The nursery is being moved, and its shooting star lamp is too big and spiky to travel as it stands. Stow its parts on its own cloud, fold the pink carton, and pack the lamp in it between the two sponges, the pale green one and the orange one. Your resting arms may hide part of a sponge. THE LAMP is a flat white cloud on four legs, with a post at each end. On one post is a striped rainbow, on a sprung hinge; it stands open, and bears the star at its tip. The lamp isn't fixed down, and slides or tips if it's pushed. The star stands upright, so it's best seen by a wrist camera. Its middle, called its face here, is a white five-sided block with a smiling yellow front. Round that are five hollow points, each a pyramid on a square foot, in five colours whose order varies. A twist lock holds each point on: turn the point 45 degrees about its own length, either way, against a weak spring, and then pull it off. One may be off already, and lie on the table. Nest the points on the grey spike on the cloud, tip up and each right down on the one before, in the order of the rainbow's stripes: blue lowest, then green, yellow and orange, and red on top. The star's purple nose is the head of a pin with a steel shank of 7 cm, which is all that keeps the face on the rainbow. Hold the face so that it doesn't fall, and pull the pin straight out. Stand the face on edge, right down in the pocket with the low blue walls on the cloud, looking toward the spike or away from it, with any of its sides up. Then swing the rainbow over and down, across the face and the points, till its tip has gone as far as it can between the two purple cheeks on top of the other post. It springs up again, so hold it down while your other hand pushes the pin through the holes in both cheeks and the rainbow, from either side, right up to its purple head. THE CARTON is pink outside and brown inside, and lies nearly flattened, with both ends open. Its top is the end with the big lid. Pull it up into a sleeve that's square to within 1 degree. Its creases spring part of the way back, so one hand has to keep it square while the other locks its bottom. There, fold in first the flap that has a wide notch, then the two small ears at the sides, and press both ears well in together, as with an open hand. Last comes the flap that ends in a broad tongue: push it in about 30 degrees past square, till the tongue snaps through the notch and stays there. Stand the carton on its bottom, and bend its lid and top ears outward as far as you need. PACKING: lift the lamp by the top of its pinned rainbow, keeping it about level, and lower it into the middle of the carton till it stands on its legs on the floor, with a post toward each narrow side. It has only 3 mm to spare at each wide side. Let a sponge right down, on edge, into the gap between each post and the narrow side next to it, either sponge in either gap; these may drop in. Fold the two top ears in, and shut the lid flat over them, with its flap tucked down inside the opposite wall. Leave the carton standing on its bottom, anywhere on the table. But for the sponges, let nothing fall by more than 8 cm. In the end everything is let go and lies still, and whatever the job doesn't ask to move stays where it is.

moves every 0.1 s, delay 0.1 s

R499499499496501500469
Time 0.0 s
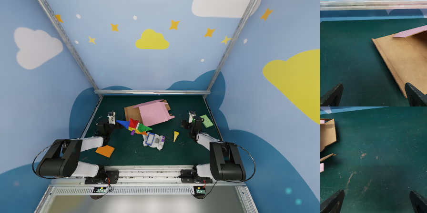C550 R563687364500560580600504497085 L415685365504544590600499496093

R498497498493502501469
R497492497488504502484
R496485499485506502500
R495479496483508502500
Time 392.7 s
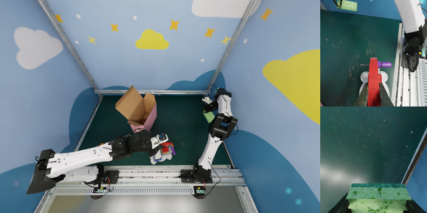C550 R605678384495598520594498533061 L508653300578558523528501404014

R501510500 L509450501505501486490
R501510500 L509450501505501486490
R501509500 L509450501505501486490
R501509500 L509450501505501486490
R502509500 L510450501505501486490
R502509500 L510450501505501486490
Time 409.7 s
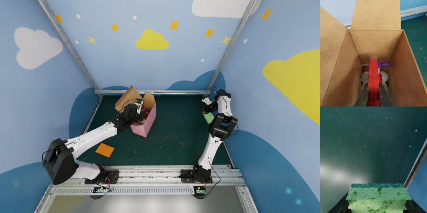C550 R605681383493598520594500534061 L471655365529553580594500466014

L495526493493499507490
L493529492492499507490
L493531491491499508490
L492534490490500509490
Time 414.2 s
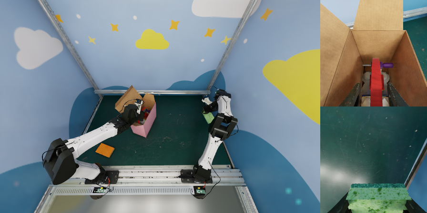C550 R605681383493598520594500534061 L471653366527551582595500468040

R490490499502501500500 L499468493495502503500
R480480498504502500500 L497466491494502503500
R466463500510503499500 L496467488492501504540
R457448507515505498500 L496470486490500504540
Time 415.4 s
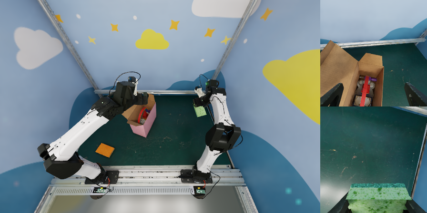C550 R575649382496589546596492525061 L473611363523550583597485483092

R472470508512508500500 L482523465477489504500
R476472509511507500500 L484523469479490505500
R478472510511508500500 L480529465479489506500
R477472511512509500500 L476535461477489507500
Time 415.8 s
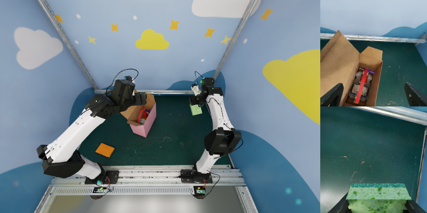C550 R564642381496585552597491521061 L471609356518557580597477494092

R473468512514509500500 L472537455476488506500
R477469513514508499500 L473530460480490506500
R477466513515509500500 L469528457481489505500
R476465514516510500500 L465527453482488504500
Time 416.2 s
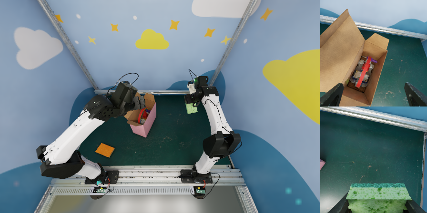C550 R555636380498582558598490518061 L468612349514565575597475504092

R472462515518511500500 L461531448481487504500
R476463515517509501500 L465532455482490506500
R476459515519510501500 L464536457481490507500
R475458514521512502500 L463541458481489507500
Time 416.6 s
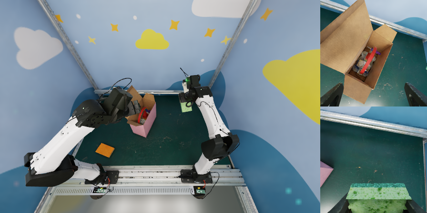C550 R545631380500577564598488514061 L462614340512569571594469515092

R471456514522513502500 L461546454480488507500
R475460513520511502500 L465539459482490508500
R476461512521512502500 L464537461482490507500
R474461511522513503500 L462541463481489506500
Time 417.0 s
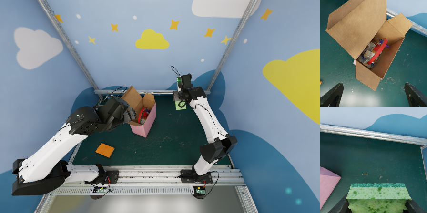C550 R534625380505569573599486506061 L455621331508575566590467527092

R469458510524514503500 L458548459479489507500
R474462509521512504500 L464541463481491507500
R475463510522513504500 L464541467480491506500
R474463510523514504500 L462545470479489505500
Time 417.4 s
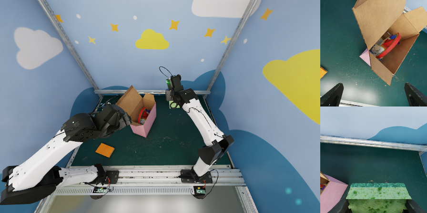C550 R524620379508561579599486501061 L449628326505579562587466536092

R468463510525515504500 L458552469477488505500
R471469510521513505500 L467543472480491505500
R471474514521514505500 L470540475480492503500
R469480517521515505500 L470541479479491502500
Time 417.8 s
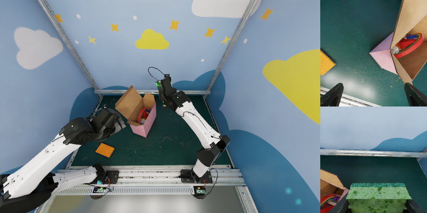C550 R514613377512548587599487494061 L441637323501584555581468548092

R462482516522515504500 L465547480477490502500
R468484513518512504500 L473539478479493502500
R468483514519513505500 L475538479479495501500
R469482516521514506500 L474538480479495500500
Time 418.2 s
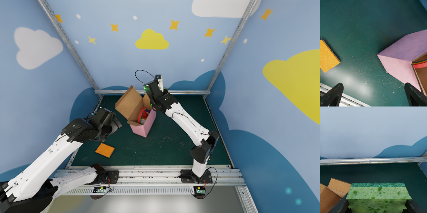C550 R502613379517537591598487487061 L433646325498588547573469561092

R463484518523515506500 L468544481477492500500
R470489514518512505500 L477537479478496501500
R468493515518512505500 L479535478478497499500
R469491517519513505500 L476537478477496498500
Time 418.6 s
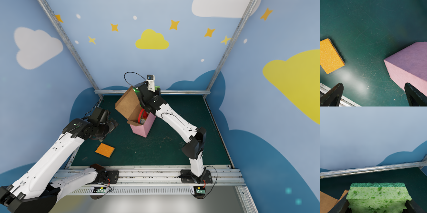C550 R491612382523525594597491479061 L424653327496591541565471570092

R464490519521514505500 L469543477474493497500
R469500517517512503500 L468544472473492496500
R474507512513510501500 L470542469473493494500
R483508510511509501500 L472540466474493493500
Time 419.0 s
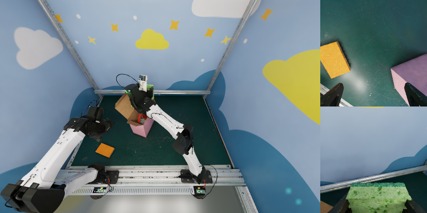C550 R481614387529513595596494471061 L412662329494595531553477582092

R492508508509508502500 L473538462474494492500
R497512507507507503500 L474536458475494491500
R499517506504506502500 L477534456475495490500
R499519505503505501500 L488527458477497490500
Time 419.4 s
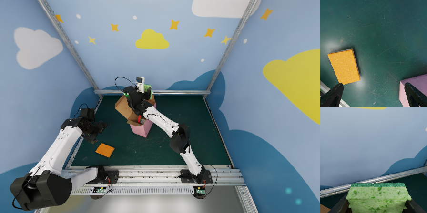C550 R479616389532508594595495468061 L398670326493598521541484590092

R498514503503504501500 L494524459479499490500
R498511502503504501500 L498521460480499489500
R499506501503504502500 L498521459480498489500
R499504501503504502500 L502520460480499489500
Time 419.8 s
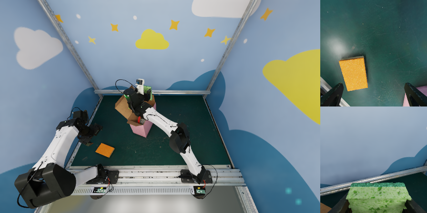C550 R478619390532508594595494468061 L389675323494599515536488593092

R499504501503504502500 L507518461481500489500
R499504501503504502500 L510516463481500489500
R499504501503504502500 L511515464482500488500
R499504501503504502500 L512515464482500488500
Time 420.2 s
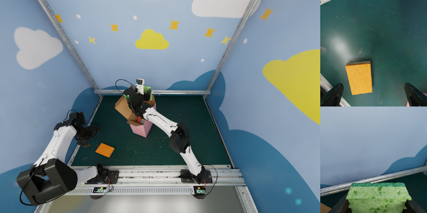C550 R478619390532508594595495468061 L386677322494599513534490593092

R499504501503504502500 L512514463482499488500
R499506501502503501500 L514514463482499488500
R498507502 L516513465482500488500
R498507502 L519511466483500488500
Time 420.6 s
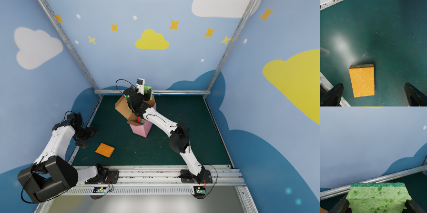C550 R479618390535506594594497465061 L384678321495599511532491594092

R498506501 L520510467483501488500
R498506501 L520509467484501488500
R498506501 L521509467484500488500
R498506501 L521509467484500488500
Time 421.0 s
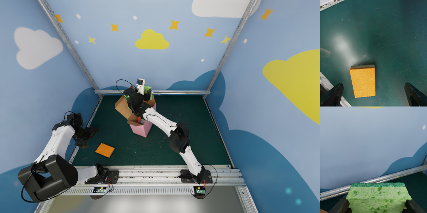C550 R479618390535506593594498465061 L384678321495599511533491594092

R498506501 L521509467484500488500
R498506501 L521509467484500488500
R498506501 L521509467484500488500
R498506501 L521509467484500488500
R498506501 L522509467484500488500
R499505501 L521508468484500489500
R499504501 L519505470486500490500
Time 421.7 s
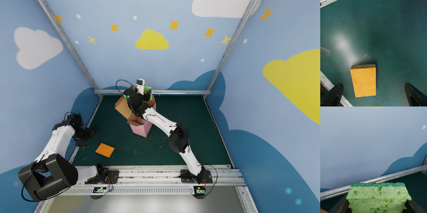C550 R479620390535506593594497465061 L384680319497600508532493594092

R500502500 L517504472487500491500
L516503473487500492500
L516503474487500492500
L516503474487501492500
L516503474488501492500
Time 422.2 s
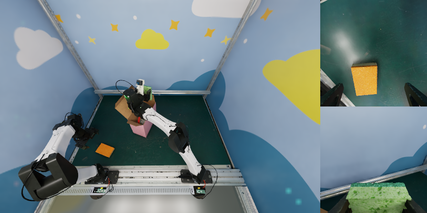C550 R479620390535506593594497465061 L385680319498600508532493594092

L515502474488500493500
L515502474488500493500
L515502474488500493500
L516502474488500493500
L516502474488500492500
L516502474488500492500
L516502474488500492500
L515502474488500493500
L515502474488500493500
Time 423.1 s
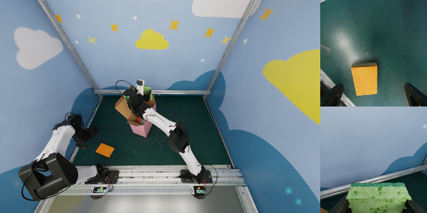C550 R479620390535506593594496465061 L385680319499600507532494594092

L514502475489500493500
L514502477489500493500
L513502477489500494500
L513502477489500494500
L513502477489500494500
L513502477489500494500
L513502478490500494500
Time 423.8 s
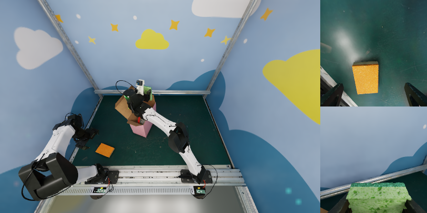C550 R479620390535506593594496465062 L386680318500600506532495594092

L513502479490500494500
L512502481491500495500
L511501481491500495500
L511501481491500495500
L511501481491500495500
R500505498 L513508481490500491500
R501510495501500500500 L515515480489500486500
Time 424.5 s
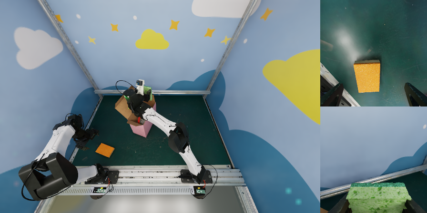C550 R479623390536507593593495465062 L386681317502600504532496595092

R501515494 L517524479487500481500
R502509493503500502500 L518528479487501478500
R503499493505500505500 L517527483490501482500
R505495494505501506500 L516524485492502486500
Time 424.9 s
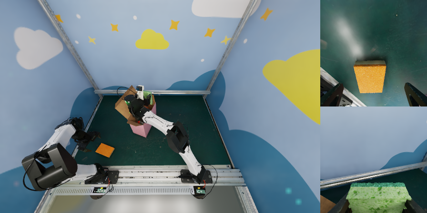C550 R478634390536508593593490465062 L387690314516599496531499595092

R504487494505500506500 L514514488494502490500
R504486494505500506500 L512511489495501493500
R503488494505500505500 L510510488495500494500
R503490495504500505500 L511511486494500494500
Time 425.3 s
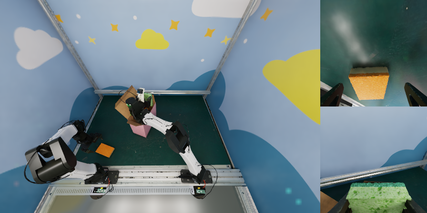C550 R479638389536507593593492464061 L388695315519598496532497595092

R502488495504500505500 L511508486494500494500
R502485496504500504500 L511506487494500495500
R502483496503500504500 L511505486494500495500
R502483496503500504500 L511507486493500494500
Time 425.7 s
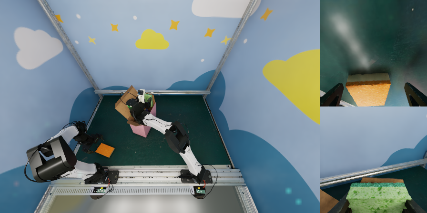C550 R479639389536506593593493464061 L388698315519598497533497594092

R502483496502499503500 L512508485493500494500
R501483496502499503500 L511508485493500494500
R501483496502499503500 L512504485493500494500
R502483496502499503500 L511501485493500494500
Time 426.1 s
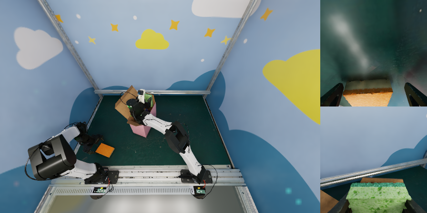C550 R479639389536506593593493464061 L388701315519598497533497594092

R501483496502499503500 L511499485493499494500
R502483496502499503500 L512499484493499494500
R502483496502499503500 L512499484492499494500
R502483496502499503500 L513499483492500494500
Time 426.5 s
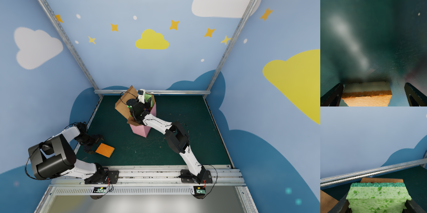C550 R479639389536506593593493464061 L388701315519598497533496594092

R501483496502499503500 L512498483492500494500
R501482496502499503500 L512498483492499494500
R501484496502499503500 L512498483492499494500
R501486497502500503500 L512498483492500494500
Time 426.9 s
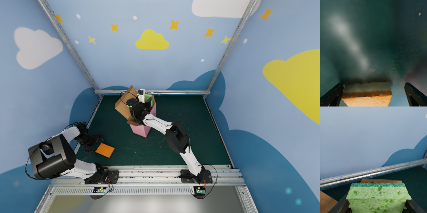C550 R479638389536506593593494464061 L388701315519598497533496594092

R501488497 L512498483492500494500
R500488497 L512498483492500494500
R500488497 L512498483492499494500
R500488497 L512498483492499494500
R500488497 L512498484492500494500
R501488497 L512498484492500494500
R501489498 L512498484493499494500
R501489498 L512497485493499495500
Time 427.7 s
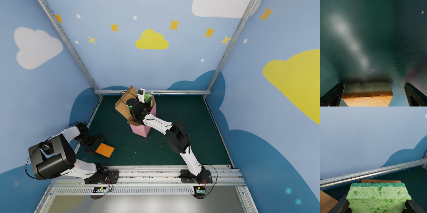C550 R479637388536506593593495464061 L388701315519598497533497594092

R501491499 L511497485493500495500
R501492499 L511498485493500495500
R501492499 L511497485493499495500
R501493499 L511497485493499495500
R501493499 L511498485493500495500
R501492499 L512498485493499495500
R501492499 L511497485493499495500
R501493499501500501522 L515496481491499493500
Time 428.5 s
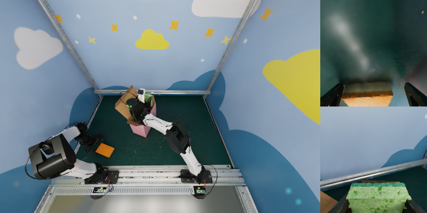C550 R479637388536506593593495464061 L388701315519598497533497594092

R501493499501500501522 L518495477489499492500
R501493499501500501513 L519495475488499491500
R501493499 L520494474487499491500
R500493499 L518495477489499492500
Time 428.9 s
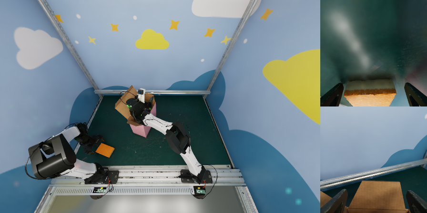C550 R479636388536506593593495464084 L389701313522597494533499595092

R501493499 L516495480490499493500
R500495500 L514496482491499494500
R500496500 L514496483491499494500
R499485500 L513496483492499494495
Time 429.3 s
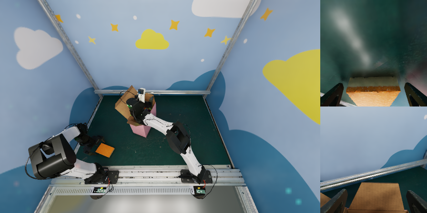C550 R479635388536505593593496464084 L390701312523597492533500595092

R499474500 L513496483492499494495
R499468503499497500495 L513496483492499494495
R500471505497494498495 L513496484492500494495
R500482511492487494495 L513496484492500494495
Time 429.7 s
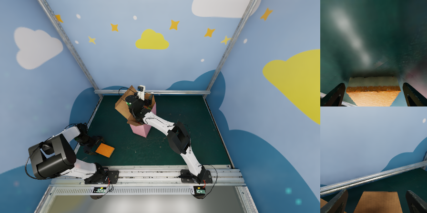C550 R479627388535505593594498465079 L390701312523597492533500595084

R497491517489481491495 L513496484492499494495
R498498520487477490495 L513496484492499494495
R498502520486475490495 L513496484492499494495
R495505514485474491495 L513496483492499494495
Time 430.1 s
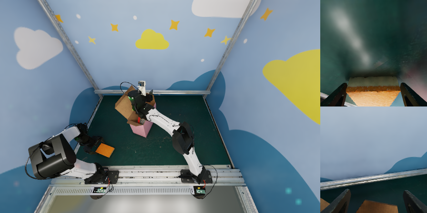C550 R481623393517513598598489484072 L390701312523597492533500595076

R492508509484472491495 L513496484492499494495
R491511503484472492495 L513496484492500494495
R492513500483472493495 L513496484492500494495
R494513495483472495495 L513496483492499494495
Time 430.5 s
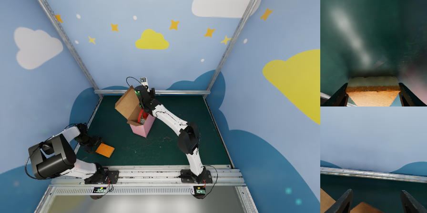C550 R481624395496527596598482509064 L390701312523597492533500595069

R496514491483472496495 L513496484492499494495
R496513486483472497495 L513496484492499494495
R497513481483472498495 L513496484492499494495
R497515477482473499500 L513496484492499494495
